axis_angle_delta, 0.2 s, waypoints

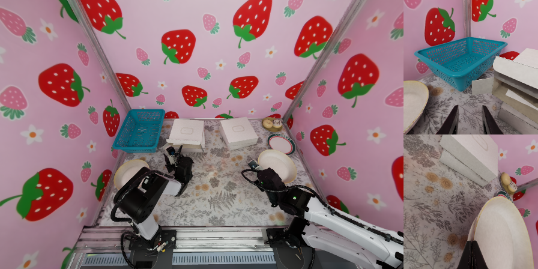R 258 -207 137, 84 -11 -54, 30 -73 61, 4. L 368 272 125, 78 62 -11, 62 -78 -2, 29. Camera -51 89 798, 64 -1 -77, -1 -100 0

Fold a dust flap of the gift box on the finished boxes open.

right position: -1.5 2.7 -0.6; rotation: -0.10 0.15 0.98 9.8; gripper: 0.0
left position: -0.2 -1.8 1.3; rotation: -0.01 0.60 -0.80 8.5; gripper: 3.4
